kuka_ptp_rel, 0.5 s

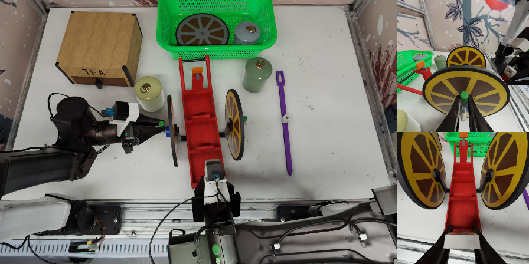R joints 100 94 54 -53 52 96, 89 -28 108, 78 11 -62, 12 -99 -3, 32. L joints -13 81 11 54 66 14, 217 96 143, 17 -98 -13, -98 -17 2, 11. Camera -1 0 700, 34 0 -94, 0 -100 0

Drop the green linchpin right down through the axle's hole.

R: PTP_REL {A1 0.02, A2 0.00, A3 0.00, A4 -0.05, A5 -0.03, A6 -0.05}
R: GRIP(0.0)
L: PTP_REL {A1 0.23, A2 6.27, A3 -1.26, A4 7.56, A5 0.15, A6 0.23}
L: GRIP(0.0)
